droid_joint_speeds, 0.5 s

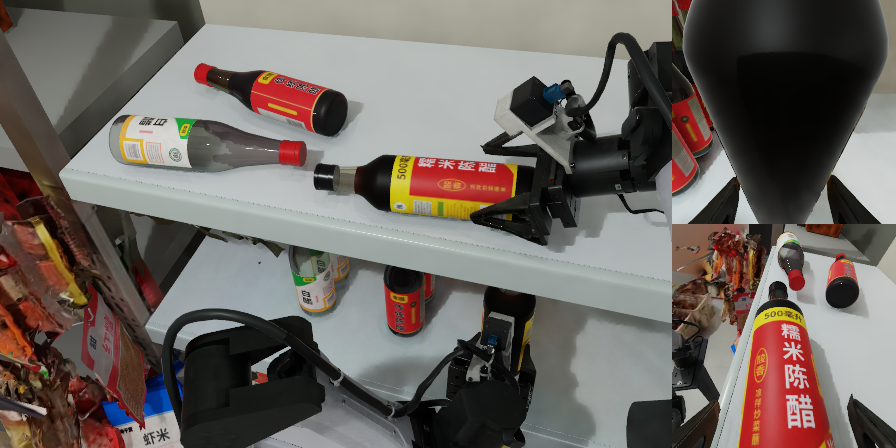R joints -2 82 109 -86 -64 -65, 254 -86 414, 25 90 -37, 97 -21 16, 92. L joints -77 99 38 42 -56 -18, 227 -119 136, 93 -32 -18, -32 -95 3, 59. Camera -251 -21 867, 69 15 -71, 11 -99 -11

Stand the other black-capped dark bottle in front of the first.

[0.04, 0.00, -0.14, 0.07, 0.01, -0.05, 0.46, 0.24, 0.31, 0.24, 0.14, 0.18, 0.10, 0.79]
